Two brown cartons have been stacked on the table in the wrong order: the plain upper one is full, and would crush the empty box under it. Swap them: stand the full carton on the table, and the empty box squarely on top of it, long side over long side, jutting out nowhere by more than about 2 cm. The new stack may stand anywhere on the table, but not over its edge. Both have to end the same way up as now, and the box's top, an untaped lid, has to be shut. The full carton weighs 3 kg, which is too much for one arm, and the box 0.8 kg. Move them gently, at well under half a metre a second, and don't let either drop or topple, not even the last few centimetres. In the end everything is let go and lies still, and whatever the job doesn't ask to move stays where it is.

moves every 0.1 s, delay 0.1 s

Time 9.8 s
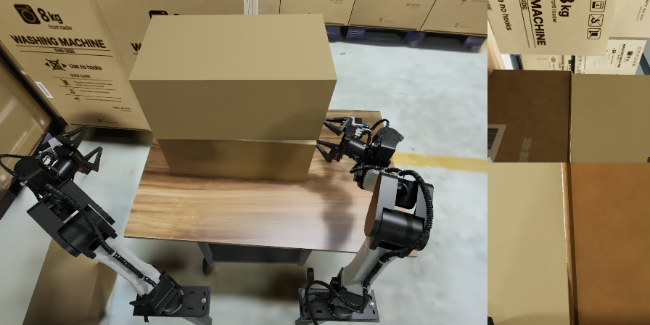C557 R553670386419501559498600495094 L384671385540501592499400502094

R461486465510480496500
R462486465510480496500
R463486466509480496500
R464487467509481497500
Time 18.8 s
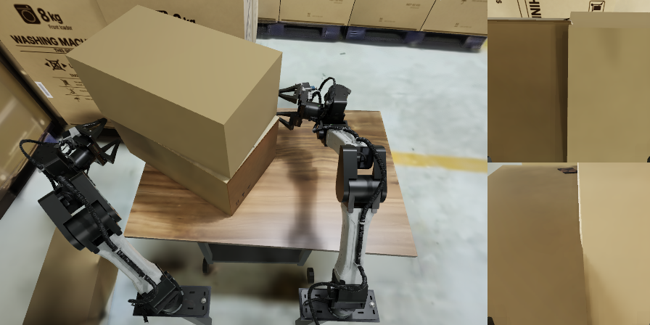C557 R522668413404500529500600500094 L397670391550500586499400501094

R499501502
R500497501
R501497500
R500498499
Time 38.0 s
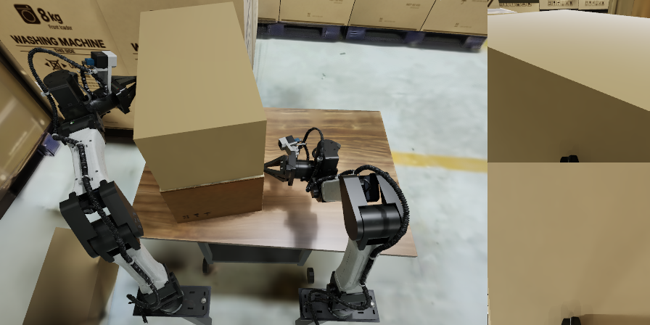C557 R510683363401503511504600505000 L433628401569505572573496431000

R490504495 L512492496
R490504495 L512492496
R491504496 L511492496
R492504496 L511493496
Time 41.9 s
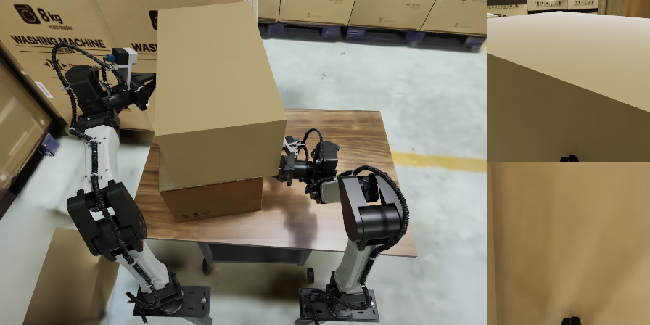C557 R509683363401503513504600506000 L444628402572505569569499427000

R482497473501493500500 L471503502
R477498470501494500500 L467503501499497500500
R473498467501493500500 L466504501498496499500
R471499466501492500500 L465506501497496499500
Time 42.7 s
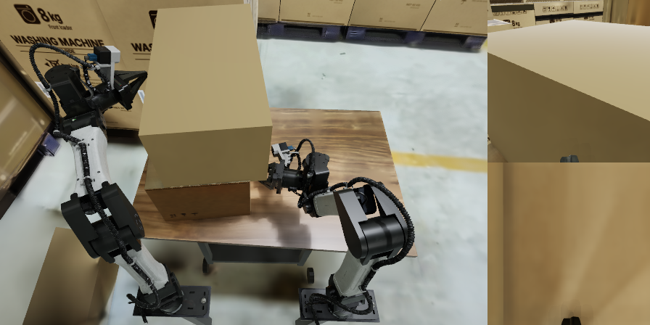C557 R501682358403504523506600507000 L435623400570503571571502429000

R470501468499493500500 L467512503496497498500
R470502469499494500500 L469513504495497498500
R471502469498494500500 L471512504495497498500
R477502472498492500500 L474512504495497498500
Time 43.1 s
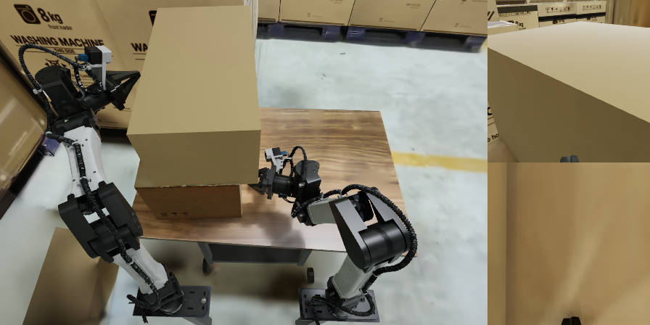C557 R494681354404504528506600508000 L431623399570503572572502430000

R479502474498491500500 L477513504496498498500
R481503476498491500500 L478514505496498498500
R481503475498491500500 L479514505496498498500
R481503475498491499500 L478514505496498498500
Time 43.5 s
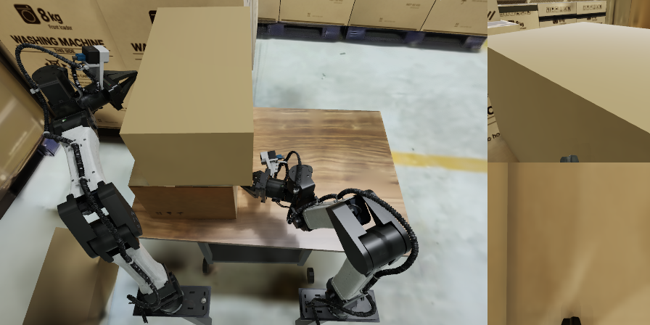C557 R490681352405504531506600507000 L430623399570503572572501430000

R482503475498491499500 L478514506496497498500
R482504476498491499500 L482513505496498499500
R482504476498491499500 L491507502
R484504477498490499500
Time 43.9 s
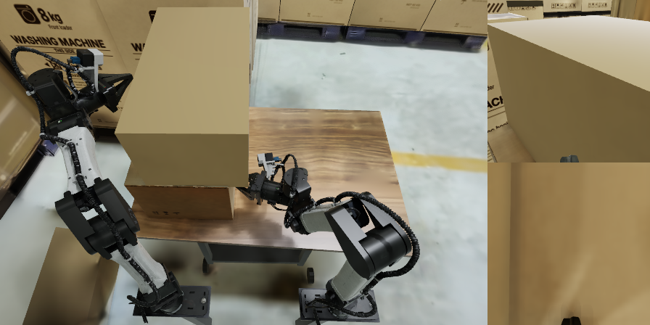C557 R488681351406504534507600507000 L425626400568504573573498432000

R487505478498489499500 L501498499
R489505479498488499500
R489505479499488499500
R489505479498488499500
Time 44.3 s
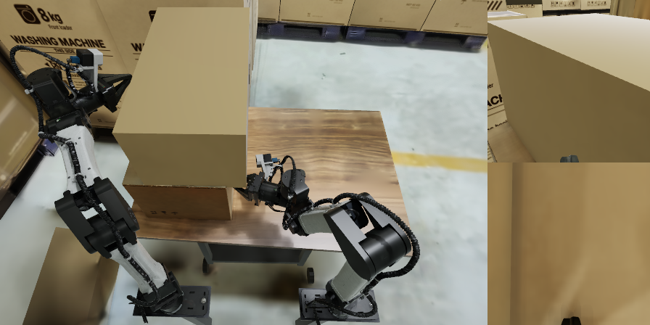C557 R487681351406504535507600507000 L425626400568505573573498432000

R490505479498488499500
R489505479499488499500
R489505479499488499500
R498502490500495499500 L499499501
R507500502501501500500 L499498502501499500500
R511500501 L499498503
R514500501 L500499505
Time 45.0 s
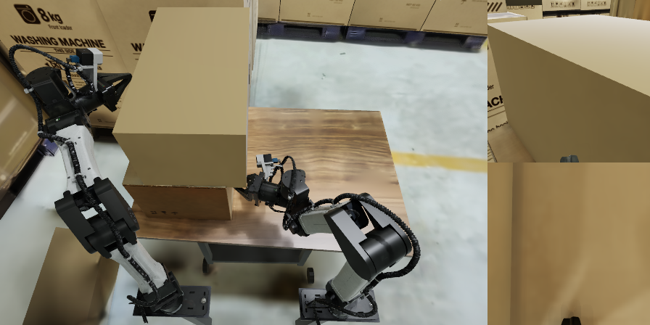C557 R487681351406504535507600507000 L425626400568505573573499432000

R519499500 L500498506
R521497500 L501497508
R518495514502500501500 L502497508
R512493528503502501500 L502497509499500499500
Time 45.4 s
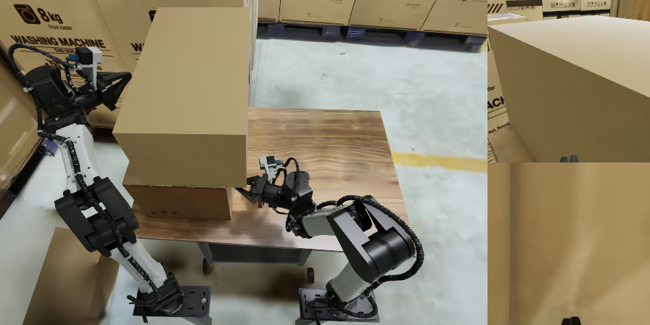C557 R490682350406504535507600506000 L425625401568505573573499432000

R507494541502503501500 L503498509
R506496550502504501500 L504499509
R508500551501504500500 L505502507498500498500
R510504551499505500500 L505502507497500498500
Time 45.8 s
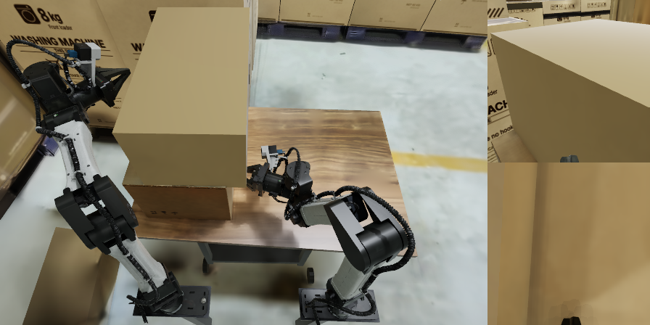C557 R490679360408502539506599509000 L424623402569504573573501431000

R510506551499505500500 L505502507497499498500
R511508550498505500500 L505501507498499498500
R513509552498505500500 L505502507
R514509554498505500500 L504502507
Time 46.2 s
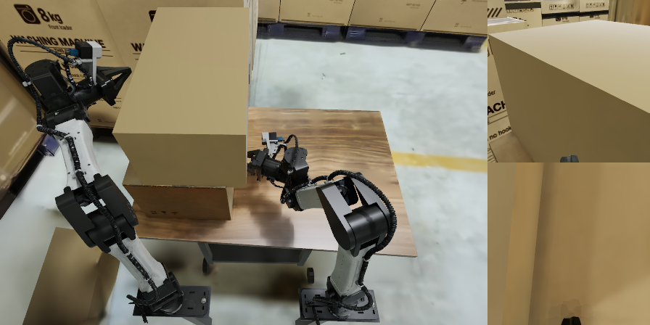C557 R490679373410500543505599510000 L425623403569504572572500431000

R515509553498505500500 L503502507
R514510552497505500500 L503502507
R514510552496504499500 L502501506
R514510552496504499500 L503501506
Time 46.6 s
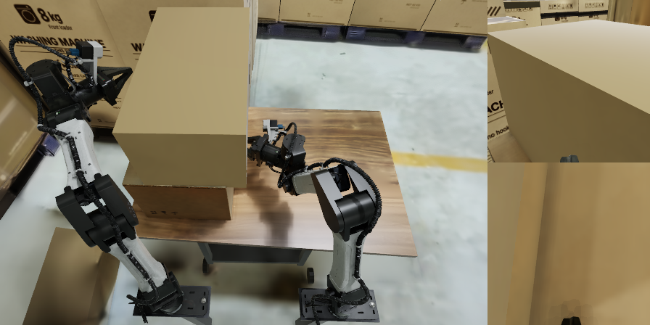C557 R491678387412499547505599512000 L426623403569504572572499430000

R513508552496504499500 L502500505
R511508550495503499500 L500499504
R509508542495502499500 L499499502
R509508535495502499500 L499498501
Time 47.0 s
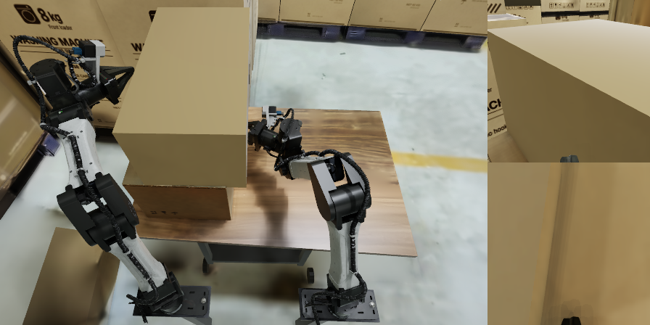C557 R491676401413498549504599513000 L426624405569505572572497431000

R508510523495501499500
R508510517495501499500
R510510513495501499500
R510508512496501499500
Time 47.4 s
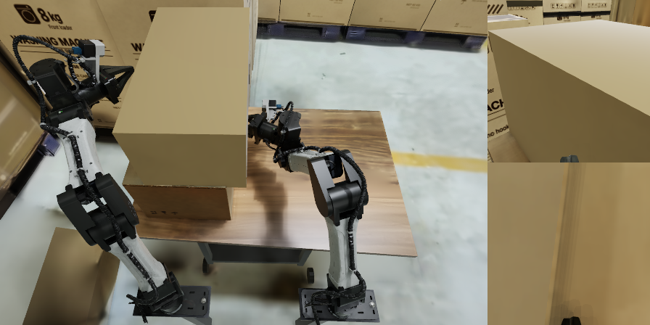C557 R491675406413499550505599511000 L426623405568505573573498432000

R510495512
R510485511498500500500
R510482511
R510477509502500500500
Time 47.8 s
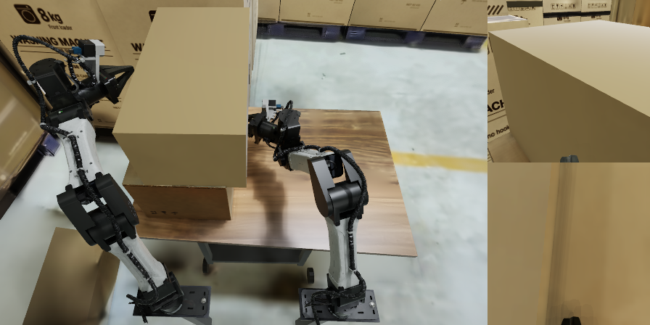C557 R491676407413501550506600508000 L426623405568504573573498432000

R510473508504501501500
R510469507505501502500
R510464507507501502500
R510461506507500502500
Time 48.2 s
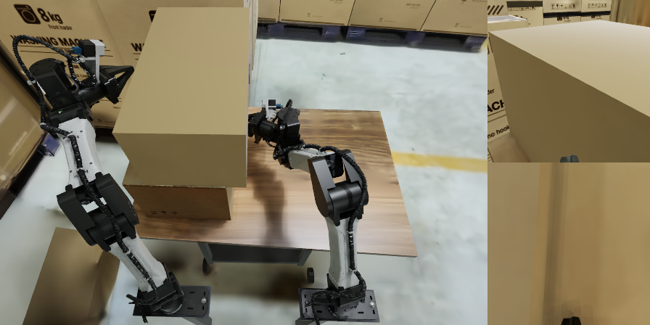C557 R491676407414503550507600505000 L426623405568504573573498432000

R510457506509500502500
R510457506509500503500
R510453506510500503500
R510450506511501503500
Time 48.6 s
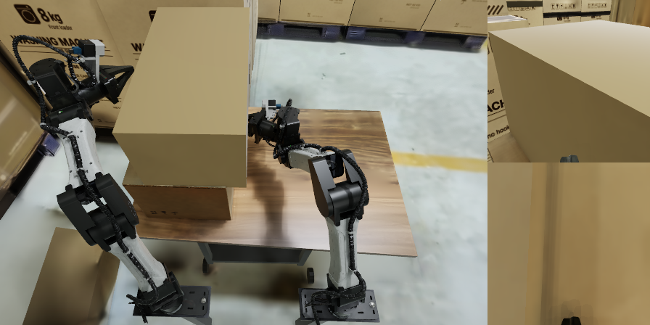C557 R491676407414505550507600503000 L426623405568504573573498432000

R510449506512501503500
R510447506513501504500
R510445505515500504500
R510444505515500504500
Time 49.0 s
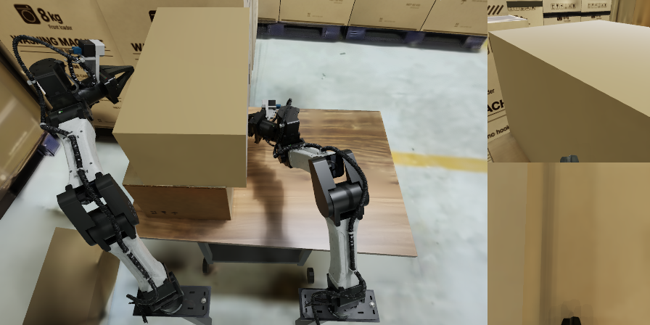C557 R491677407414506550507600502000 L426623405568504573573498432000

R509442505516500505500
R510442505516500505500
R509442505516501505500
R509442505516501505500
R509441505516500505500
R509441505516500505500
R509441505516500505500
R509442505516501505500
R506443503516501505500
R506443503517501505500
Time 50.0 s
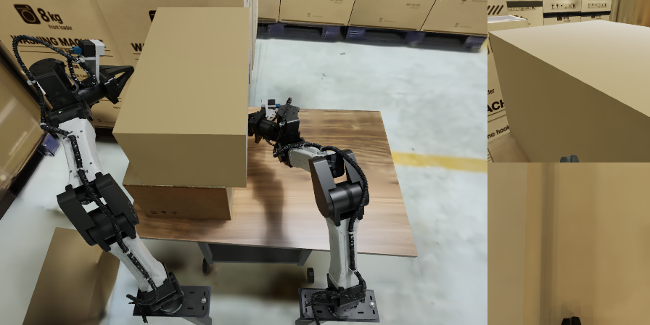C557 R491677407413506549508600501000 L426623405568504573573498432000

R506443503517501505500
R506444503516501505500
R506444503516501505500
R506444502516501505500
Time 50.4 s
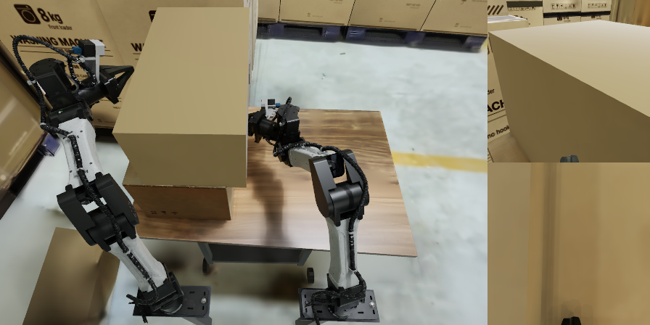C557 R491676407413506549508600502000 L426623405568504573573498432000

R506444503516501506500
R506444503516501506500
R506445501516500506500
R507446500516500506500
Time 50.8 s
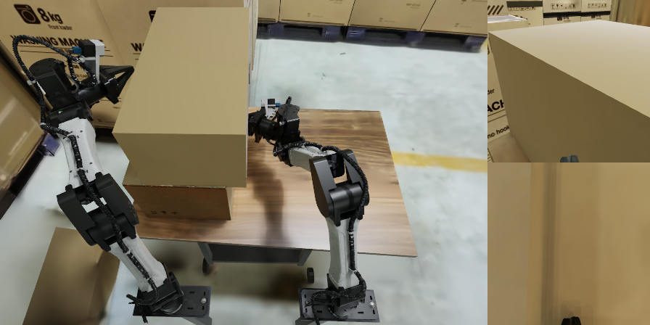C557 R490676407413507548508600502000 L426623405568504573573498432000

R507446499516499505500
R507446498516499505500
R508446498515499505500
R508447498515499506500
R508446498515499506500
R508446498515499505500
R507446498515499505500
R507446498515499506500
R507447498516499506500
R506450498515499505500
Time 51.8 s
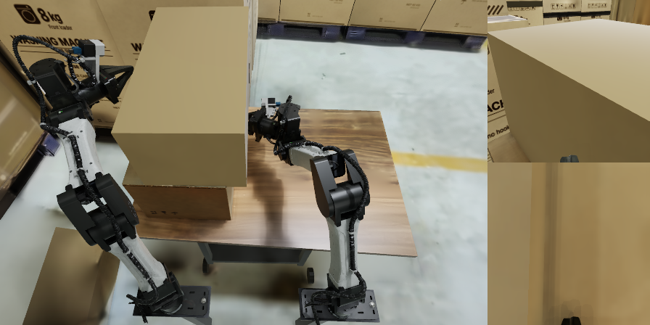C557 R491674408412506548508600503000 L426623405568504573573498432000

R502460497513499505500
R500478497508499503500
R499496498504499502500 L502500499
R499503500503500500500 L506500498500503500500
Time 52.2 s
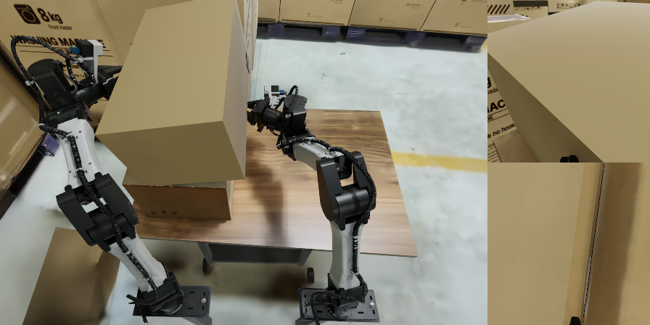C557 R492662407412498547504599512000 L424623405566505575575498434000

R499502500504500500500 L506500498500503500500
R499502500504500500500 L505500498500503500500
R499502500504500500500 L505500498500503500500
R499502500504500500500 L504500498
R499502500504500500500 L504500498
R499502500504500500500 L504500498
R499501500504500500500 L504500499
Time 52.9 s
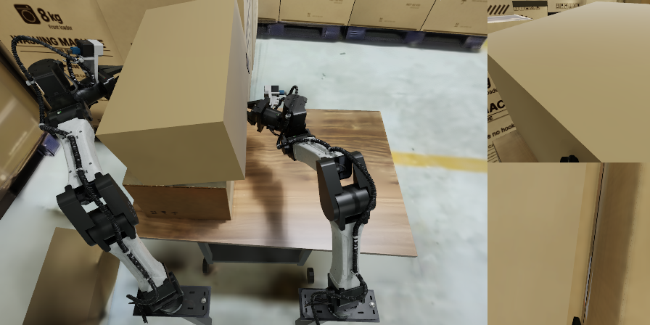C557 R492662407412498547504599511000 L425623405567505574575498433000

R500501500504500500500 L503500499
R499501500504500500500 L503500499
R499501500504500501500 L503500499
R499501500503501501500 L503500499
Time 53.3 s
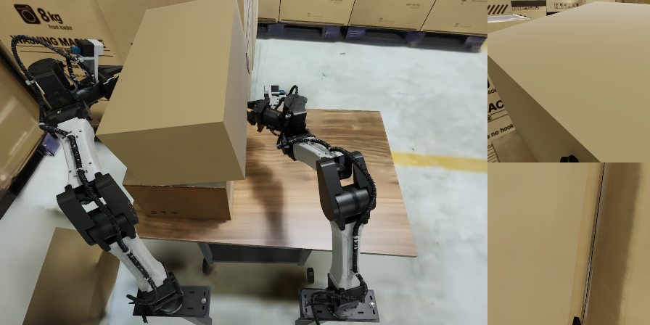C557 R492662407412498547504599512000 L425623405567505574574498433000

R499500500503501501500 L503500499
R499500501504500501500 L502500499
R499497501504500501500
R499496501504500501500
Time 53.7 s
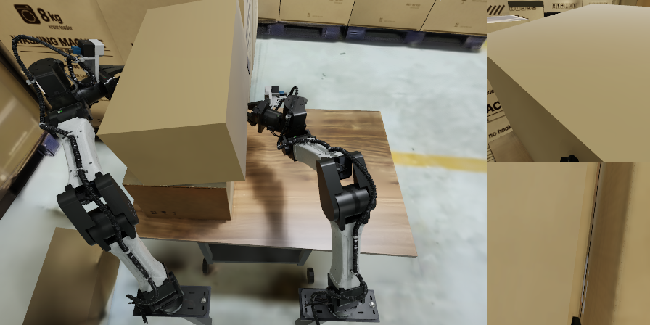C557 R493663407412498547505599512000 L426623405568505573573498432000

R499496501504500501500
R499496501505500501500 L494504500499498500500
R499495501505501501500 L489507501499496500500
R500495501505501501500 L488508501499496500500
R500493501506501501500 L490506501499496500500
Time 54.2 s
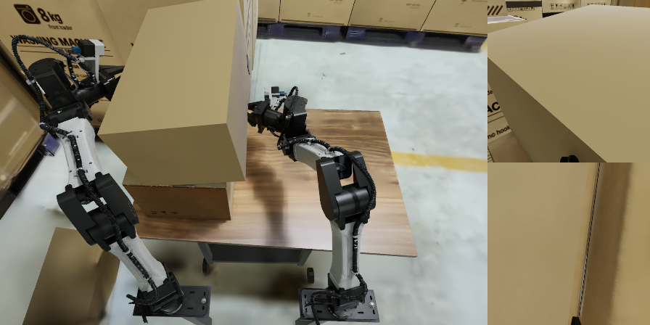C557 R493663407412499547505599512000 L426623405569504572573499431000

R501493502506501500500 L492505501499496499500
R501493501507501500500 L493503501499495499500
R501492502507501500500 L494502502499495499500
R501491501508501499500 L495501502499495500500
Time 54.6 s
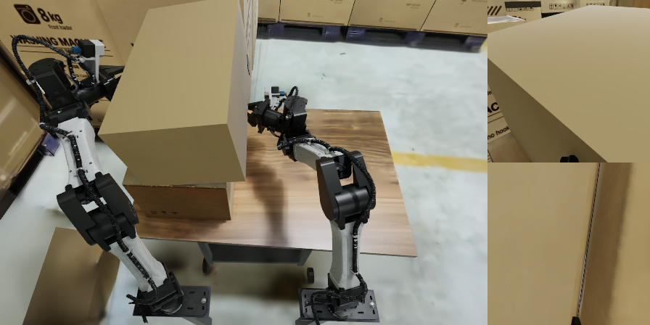C557 R493664407412498547505599513000 L426623405569504572572499431000

R501491501508501499500 L495499502499495500500
R501490501508502499500 L496498502499495500500
R500490501508501499500 L496497502499495499500
R501490501508501499500 L496496502499495500500
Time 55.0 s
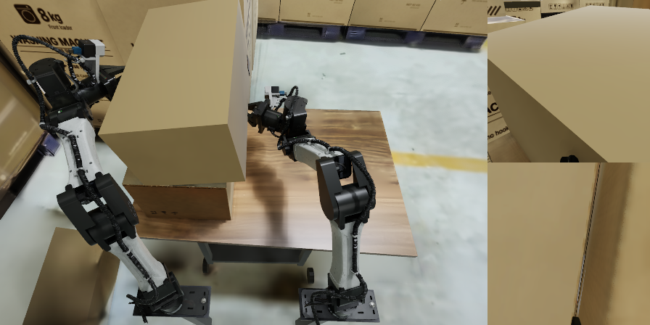C557 R493664407412499547506599514000 L426623405569504572572499431000

R501489501508502500500 L496495502499495500500
R501489501507501500500 L497494502499495500500
R501488501507501500500 L497493502500495500500
R501488501507501500500 L497493502500495500500
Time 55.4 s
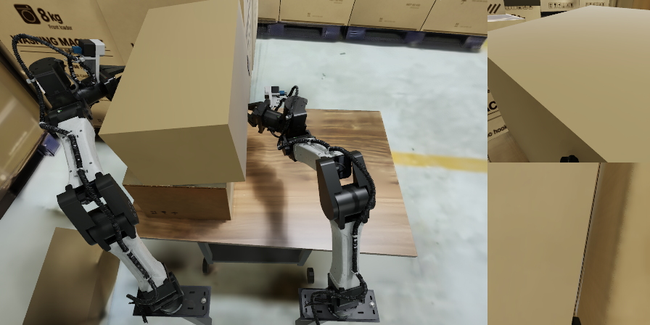C557 R493664407412499547507599515000 L427623405569505572572497431000

R501487501506501500500 L497493502501495500500
R501487501506501501500 L497493502501495501500
R501487501506501501500 L497493502501495501500
R500487501506501501500 L496493502501495501500
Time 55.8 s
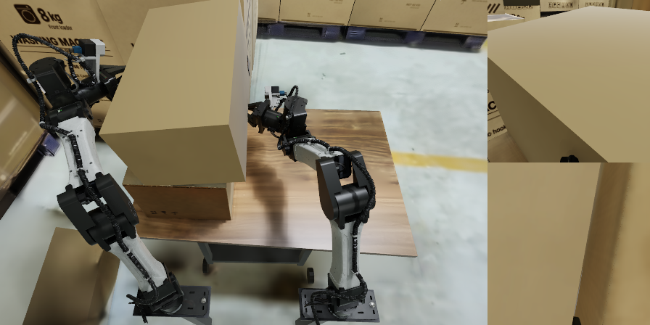C557 R493664407412499547507598516000 L427623405569505572572497431000

R500487501506501501500 L497493502501495501500
R500487501505501501500 L497493502501495501500
R500487501505501502500 L497493501501495501500
R500487501505501502500 L497494500501496500500
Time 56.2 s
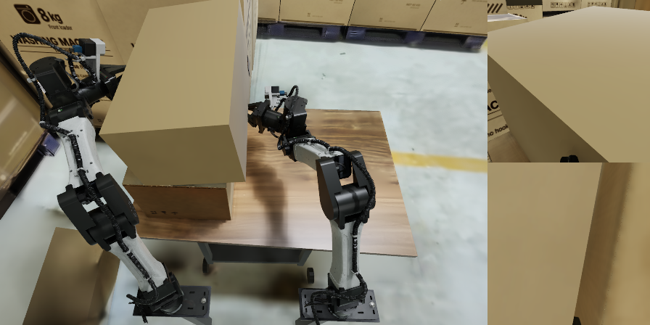C557 R493664407412499547508598517000 L427623405568505573573497432000

R500487501505501502500 L498494498
R500487501505501502500 L498495497
R500487500505501502500 L498496497
R501487501505501502500 L499498497
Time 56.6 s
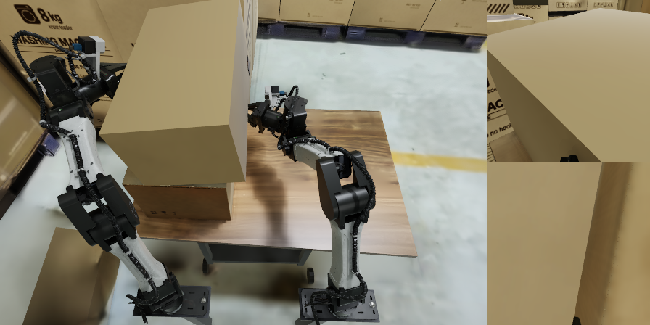C557 R493664407412499547508598517000 L426622406566505575575496434000

R500487500505501502500 L499500498
R500487500505501502500 L499500498
R500487500505501502500 L499501498
R501487500505500502500 L499501498
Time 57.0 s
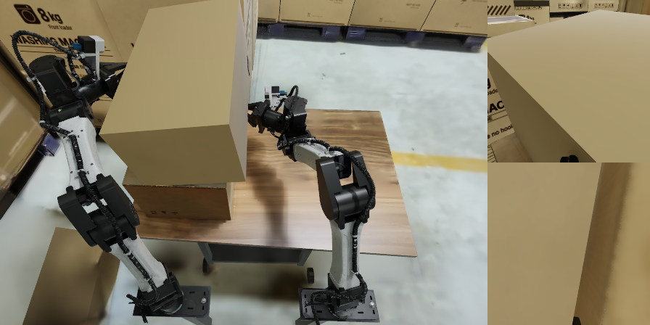C557 R493664407412499547508598517000 L426621406566505575576497434000

R500487499505500502500 L499501499
R500488499505500502500 L499501499
R501488499505500501500
R501489499504500501500
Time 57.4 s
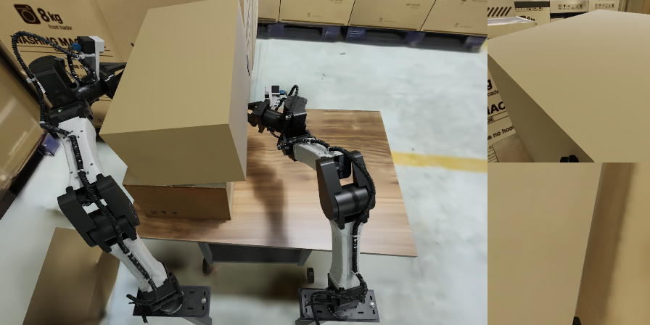C557 R493664408412499548508598517000 L426621405565505576576498435000

R500489499504500501500
R501490499504500501500
R501490498504500501500 L502501499
R501491498504500501500 L503500499
R501491498504500501500 L504500499
R501491498504500501500 L505499499
R500491498504500501500 L505499499
R501491498504500501500 L505498499
R500491498504500501500 L506498499
R500491498504500501500 L506498499
R501491498504500501500 L506498499
R500491498504500501500 L506498499
R500491498504500501500 L506498499
R501491498504500501500 L506498500
R501491498504500501500 L506499500
R500491498504499501500 L505499500
R500490498505499501500 L505499500
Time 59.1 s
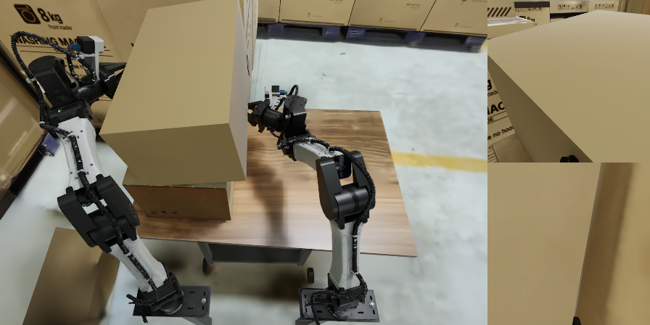C557 R493664408412499548508598516000 L426621405565505575576498435000

R500490498505499502500 L504499500
R500489498505499502500 L503499500
R500489498505499502500 L503499500
R498489498505499502500 L504499500
R497488498505499502500 L504498500
R496487498506499502500 L504497500
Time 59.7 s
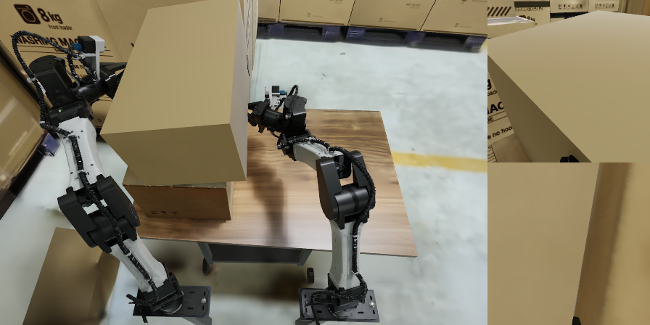C557 R493664408412500548508598516000 L427621405565505576576497435000

R495486498506499502500 L504497500
R494485497506499502500 L504497500
R493485497506499502500 L504496500
R493485497507499502500 L504496500
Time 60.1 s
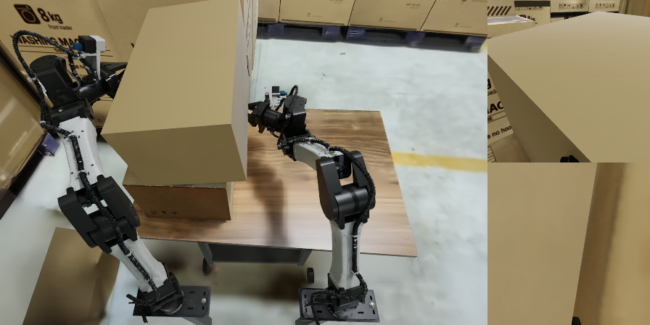C557 R493665408413501549509599515000 L427621405565505576576497435000

R492484497507499502500 L504496500
R492483497507498502500 L504496500
R492483497507498502500 L504496499
R492483496507498502500 L504496499
R492483496507498502500 L504496499
R492483496507498502500 L504496499
R492483496507498502500 L504496499
R492483496507498502500 L503496499
R492483496507498502500 L503496499
R492483496507498502500 L503496500
R492483496507498502500 L503496499
R487472491511496503500 L511494497502505501500
R483460486514494504500 L519492494503508501500
R486460480515493503500 L528495491502511501500
R489460475516491503500 L536499488501514500500
R497460474516492503500 L541500486501515500500
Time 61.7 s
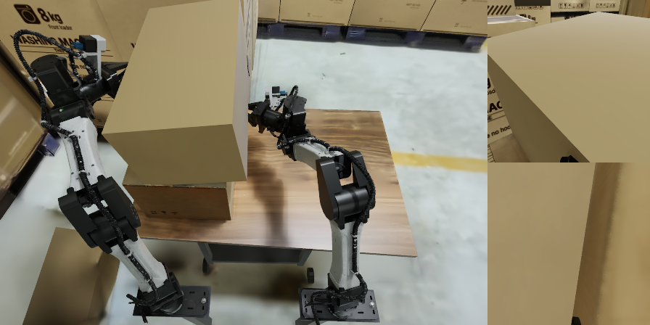C557 R493665409413501549509599514000 L428621405565505576576497435000

R506459473517493503500 L545501485501517500500
R513459471518493503500 L551501483501519500500
R518458470519493503500 L555502482501520500500
R519460470519493503500 L556504481501521499500
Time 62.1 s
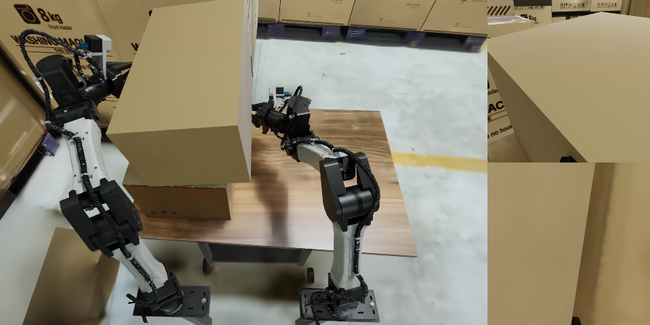C557 R498665407414502550510599514000 L432620404564505576576497436000

R518463469519492502500 L556503480501522499500
R515465469519492502500 L553503481501522500500
R511467469518491502500 L549503482500521500500
R505468471518491502500 L544503482500520500500
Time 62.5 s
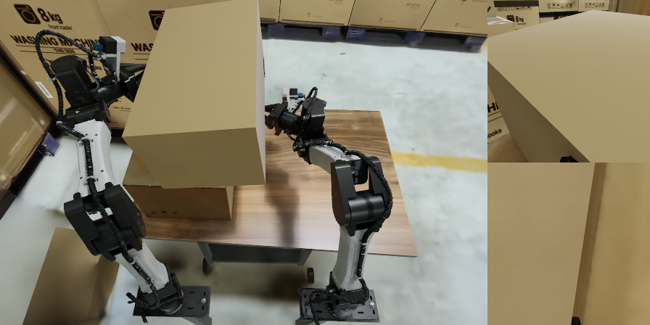C557 R507664405415502552511598514000 L441620403569505572572498431000

R501470471517490502500 L540503481501519500500
R498472472517490501500 L538503481501518500500
R497474472516490501500 L537503481501518500500
R496474473516490501500 L537503482501518500500
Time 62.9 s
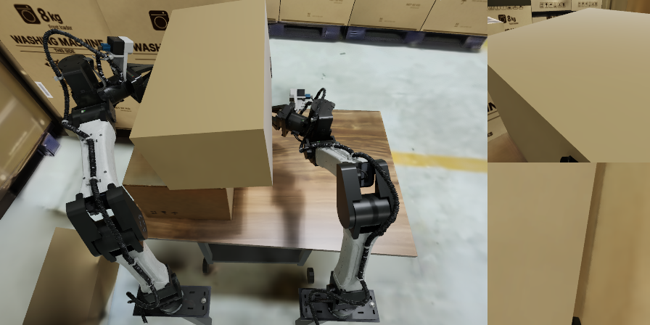C557 R512663404415502553511598514000 L445621402571506570570497429000

R496475474516490501500 L537503483501519500500
R496476474515490501500 L537503483501519500500
R495477474515489501500 L536503483501519500500
R493477475515489501500 L534504483501518500500
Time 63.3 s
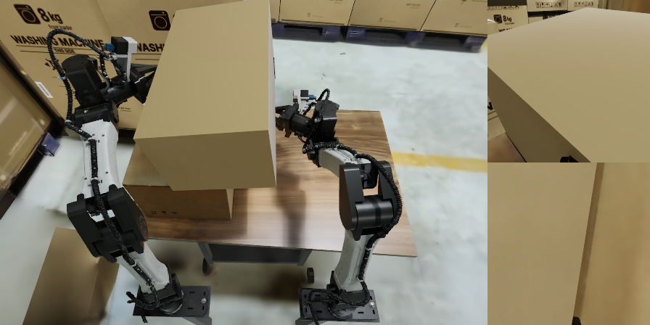C557 R514663403416502554511598514000 L447621401572506569569497428000

R491477475515489500500 L531504483501518500500
R488477475515489501500 L529504483501517500500
R487477475515489501500 L528503483501517500500
R486477475515489501500 L528502483501517500500
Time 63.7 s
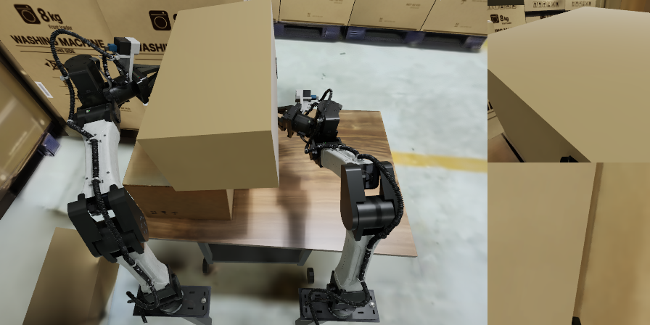C557 R516663403416502554511598514000 L449621401573506568568497427000

R486476476515489501500 L528502483501517500500
R486476476515489501500 L528501483501517500500
R486476476515489501500 L528501483501517500500
R485475473516488501500 L531497482503517500500
R484474470516487500500 L534492480505518501500
R487475468516487500500 L539490476506521501500
R489475467516486500500 L544489473507524501500
R490477465516485500500 L548488470507526501500
